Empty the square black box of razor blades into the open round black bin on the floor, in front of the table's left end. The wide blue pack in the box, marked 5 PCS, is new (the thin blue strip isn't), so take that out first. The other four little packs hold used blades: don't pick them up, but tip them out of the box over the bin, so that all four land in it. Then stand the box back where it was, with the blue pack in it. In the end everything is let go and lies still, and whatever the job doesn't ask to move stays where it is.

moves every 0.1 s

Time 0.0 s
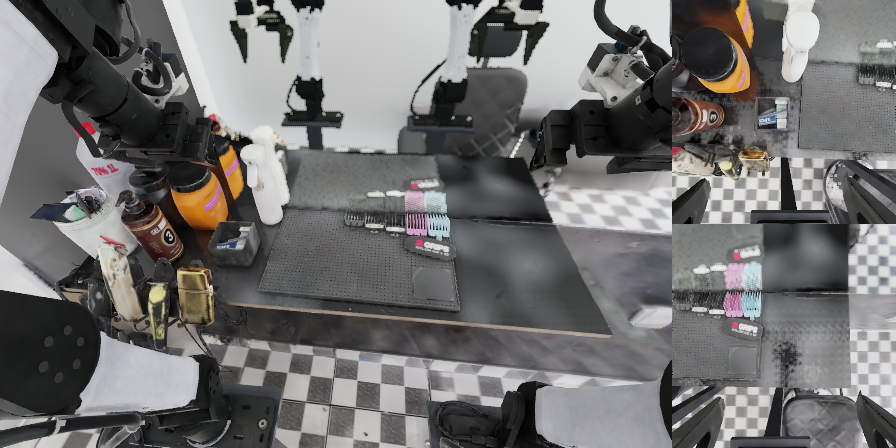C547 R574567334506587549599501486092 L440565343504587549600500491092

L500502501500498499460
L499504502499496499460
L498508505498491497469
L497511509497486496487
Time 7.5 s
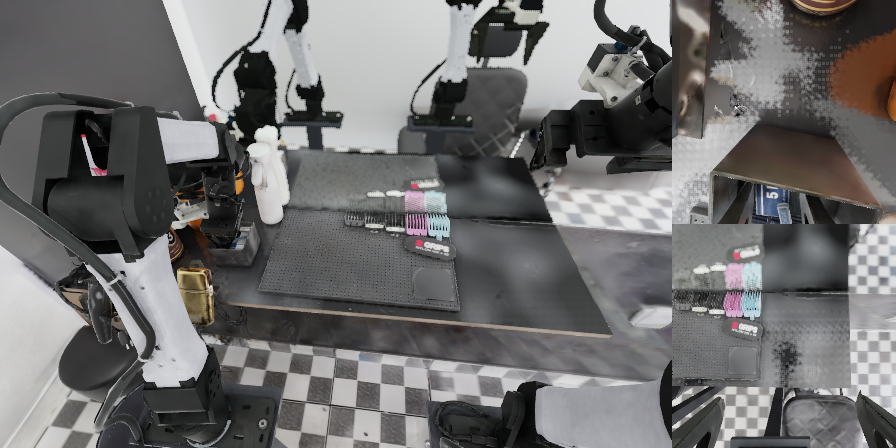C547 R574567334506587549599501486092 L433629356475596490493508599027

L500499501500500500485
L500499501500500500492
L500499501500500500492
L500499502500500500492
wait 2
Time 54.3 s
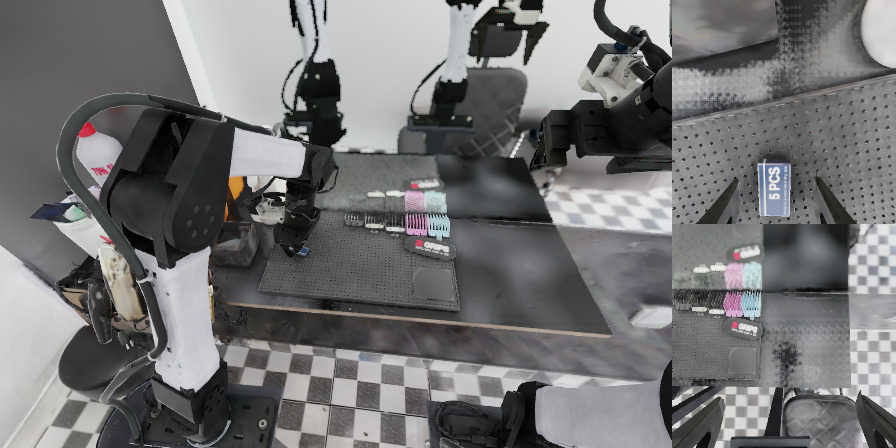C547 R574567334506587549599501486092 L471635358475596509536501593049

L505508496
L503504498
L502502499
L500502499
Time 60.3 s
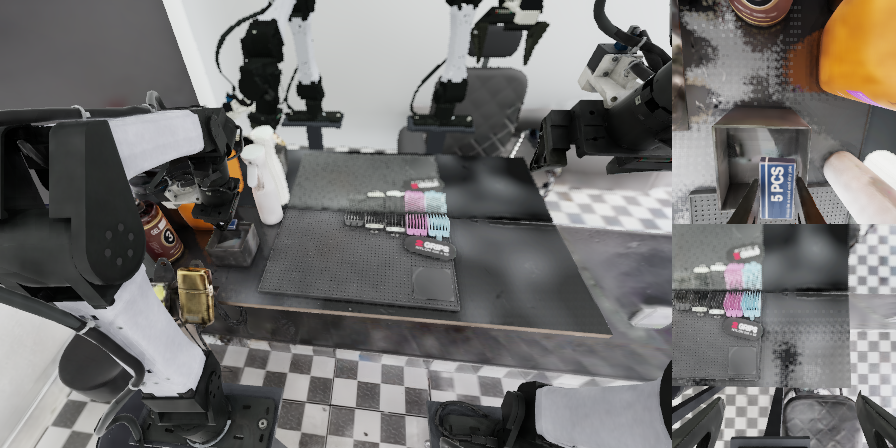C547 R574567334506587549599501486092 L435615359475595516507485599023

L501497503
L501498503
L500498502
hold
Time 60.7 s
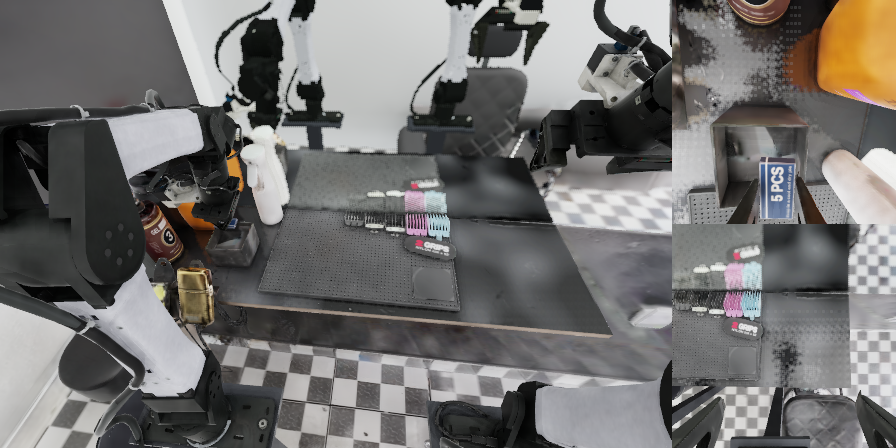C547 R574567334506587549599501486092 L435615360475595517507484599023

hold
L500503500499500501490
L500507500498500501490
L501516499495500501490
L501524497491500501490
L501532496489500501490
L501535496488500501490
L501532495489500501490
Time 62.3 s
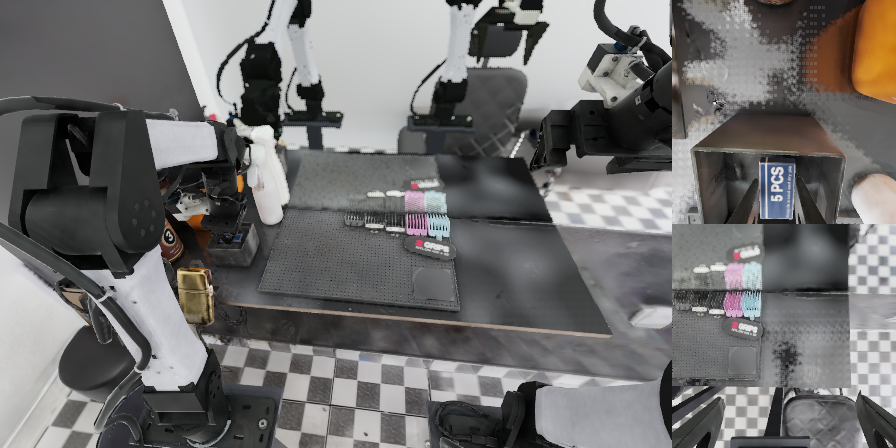C547 R574567334506587549599501486092 L435626359475597503507498600024

L501511498496500501513
L500509497497499501508
L500509496497499501500
L499509495497499501500
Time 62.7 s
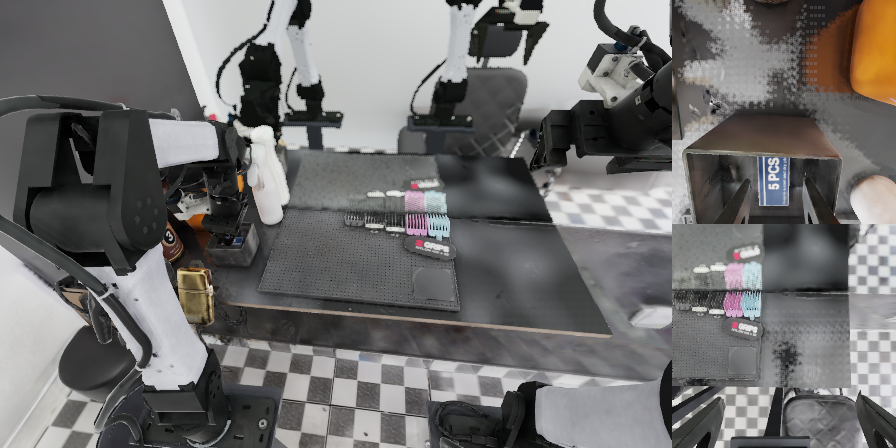C547 R574567334506587549599501486092 L435626359475597503507498600034

L499509495497499501500
L500503496499500500500
L500497496501500500500
L500485498505500500500
L500474499508500500500
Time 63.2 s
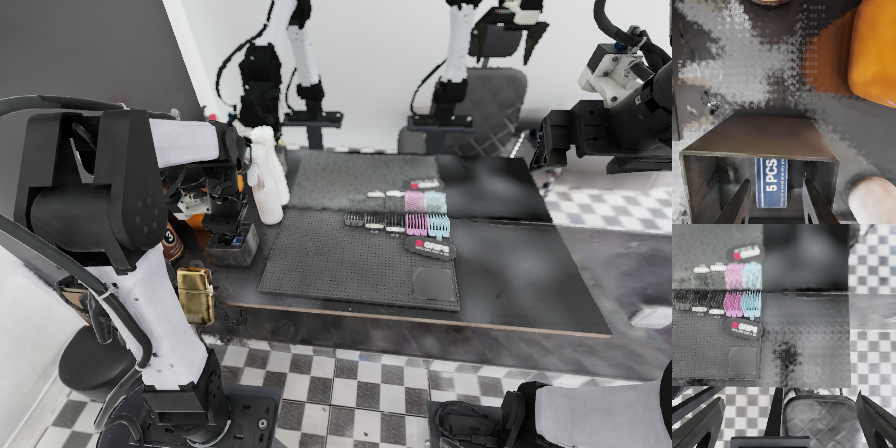C547 R574567334506587549599501486092 L435626360475597504506498600034

L500461500513500500500
L500448502518500500500
L502436498520500500500
L504433493518500500500
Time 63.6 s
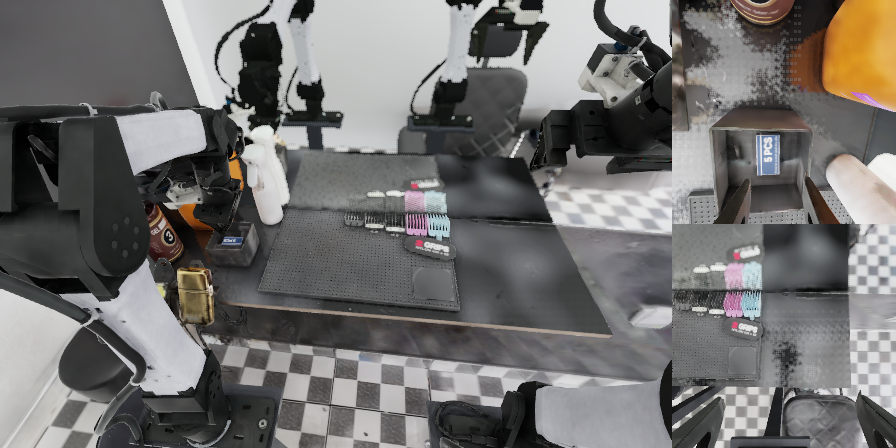C547 R574567334506587549599501486092 L435614359475596515506486599034

L508432487514500500540
L510430487513500500540
L509434493514500499535
L507441496514500499518
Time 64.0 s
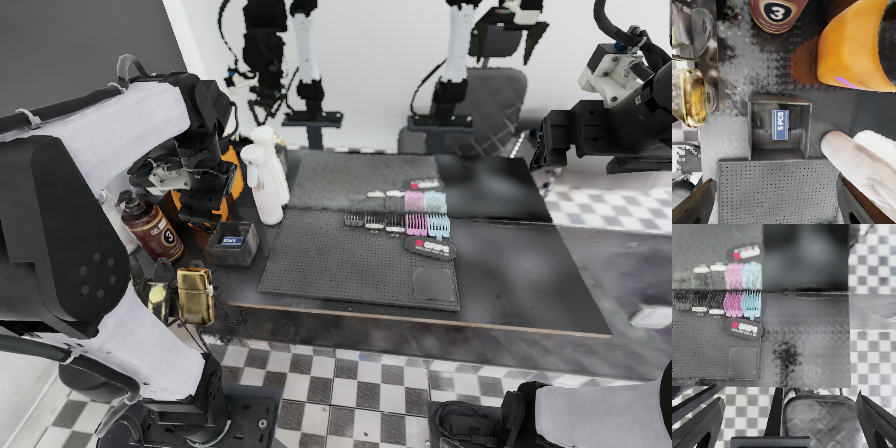C547 R574567334506587549599501486092 L438600353474595518506483598087

L504458499512500499508
L503470501510500499500
L502476501509500500500
L502477501509500500500
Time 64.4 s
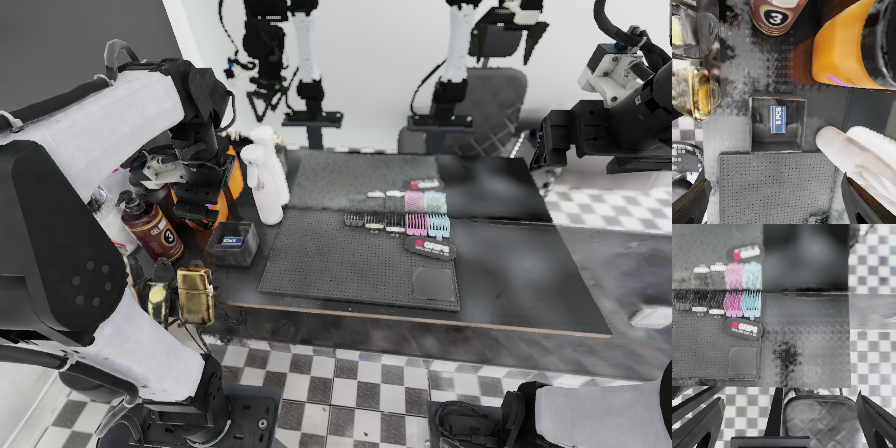C547 R574567334506587549599501486092 L438596353474595520506481598090

L501477502509500499500
L501477501509500499500
L501479501508500499500
L501487500505500499500
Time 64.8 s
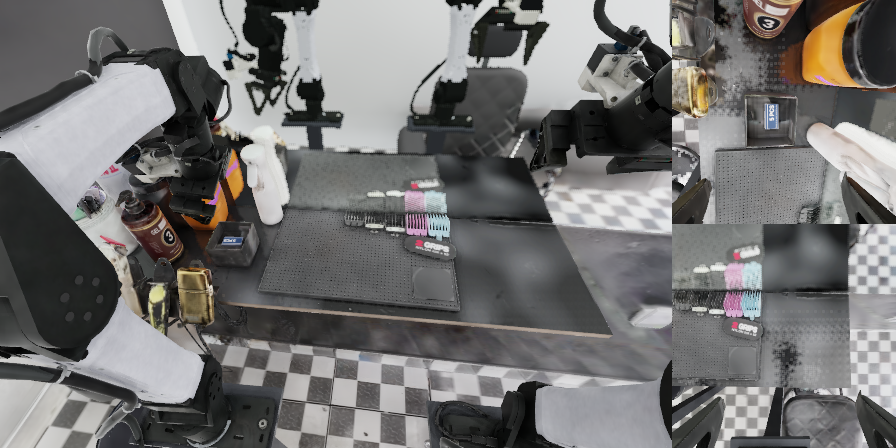C547 R574567334506587549599501486092 L439591353475593526506475597090

L501495500
hold
hold
hold
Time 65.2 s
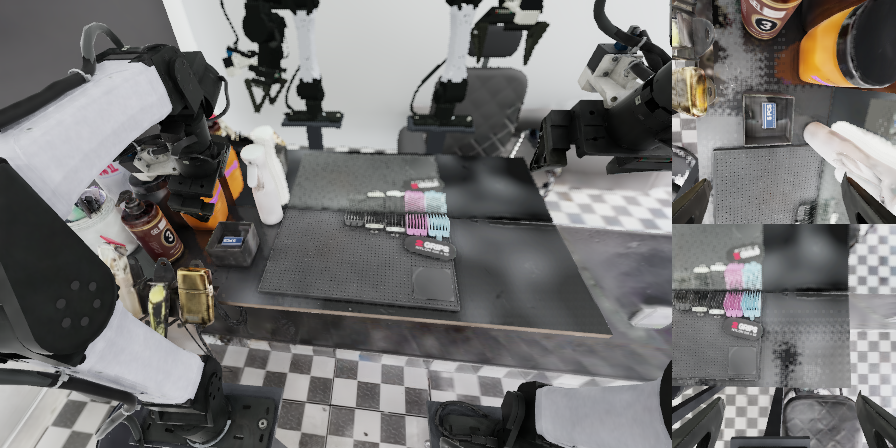C547 R574567334506587549599501486092 L439590353475593527506474596090

hold
hold
hold
hold
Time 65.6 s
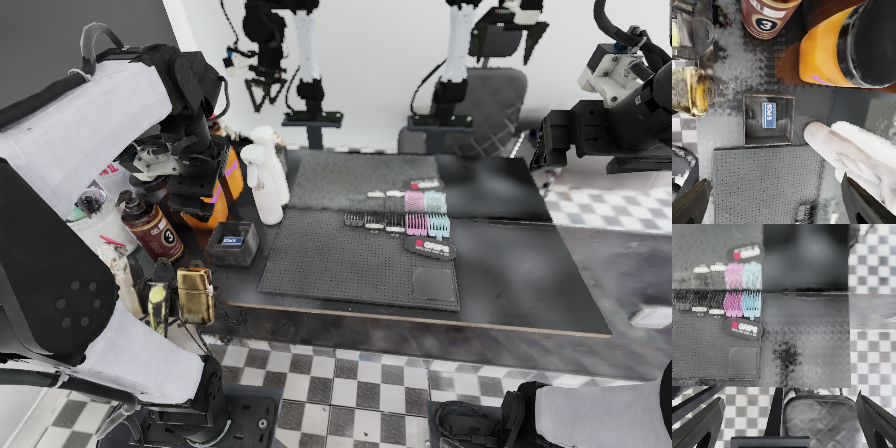C547 R574567334506587549599501486092 L439590353475593527506474596090

hold
hold
hold
hold
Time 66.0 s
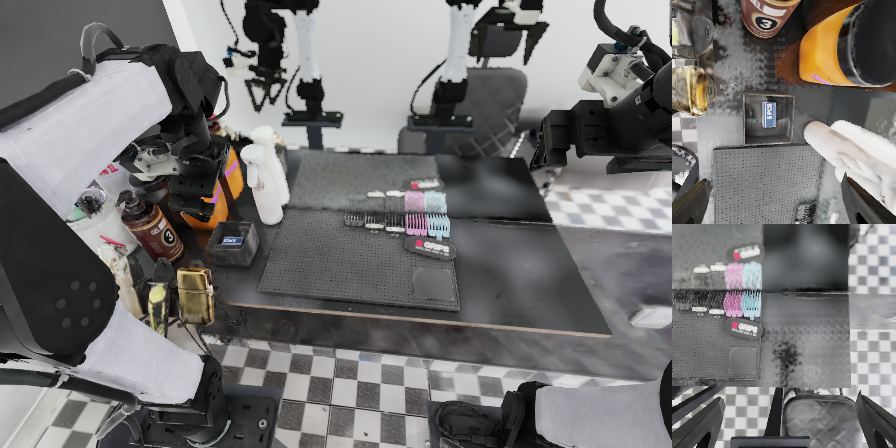C547 R574567334506587549599501486092 L439590353475593527506474596090

done
